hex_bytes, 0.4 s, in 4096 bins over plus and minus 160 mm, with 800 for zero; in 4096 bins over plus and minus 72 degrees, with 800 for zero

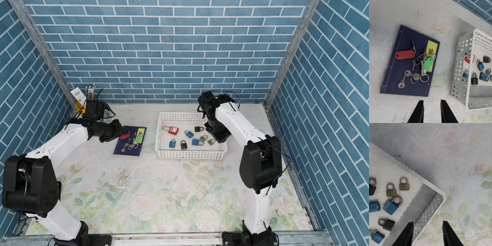R 162 709 515, 26 95 16, 55 0 -84, 41. L -272 718 544, 31 80 51, 88 -45 16, 23. Camera 868, 1 77 64, 100 -1 0

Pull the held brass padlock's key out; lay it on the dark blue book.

7FF8008088008008008D47FE8067FC7FD7FF803BDC
